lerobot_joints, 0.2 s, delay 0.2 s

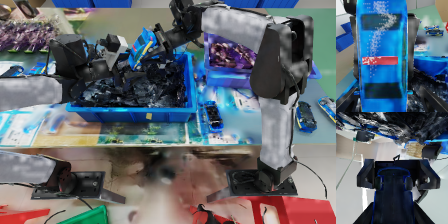R joints 30 123 112 -46 -74 108, 335 74 243, -36 91 -21, -88 -40 -25, 50. L joints -16 79 37 30 47 23, 330 91 207, 44 -88 -16, -88 -40 -24, 91. Camera -84 0 556, 54 -2 -84, -1 -100 1
{"right_j1.pos": 30.3, "right_j2.pos": 123.2, "right_j3.pos": 111.7, "right_j4.pos": -45.6, "right_j5.pos": -74.5, "right_j6.pos": 108.4, "right_grip.pos": 55, "left_j1.pos": -16.2, "left_j2.pos": 79.2, "left_j3.pos": 37.1, "left_j4.pos": 29.7, "left_j5.pos": 46.6, "left_j6.pos": 22.8, "left_grip.pos": 99}

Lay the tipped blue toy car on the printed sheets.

{"right_j1.pos": 30.3, "right_j2.pos": 123.2, "right_j3.pos": 111.7, "right_j4.pos": -45.6, "right_j5.pos": -74.5, "right_j6.pos": 108.4, "right_grip.pos": 9, "left_j1.pos": -16.2, "left_j2.pos": 79.3, "left_j3.pos": 37.9, "left_j4.pos": 31.1, "left_j5.pos": 46.0, "left_j6.pos": 22.6, "left_grip.pos": 100}
